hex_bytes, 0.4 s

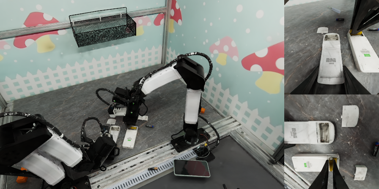R -77 717 639, -22 98 3, 17 0 99, 9. L -166 746 537, 13 56 82, 99 1 -16, 52. Camera 759, -1 63 78, 100 1 0

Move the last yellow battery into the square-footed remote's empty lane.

7E08038017FB7F3804FFF800800800800800800DF2
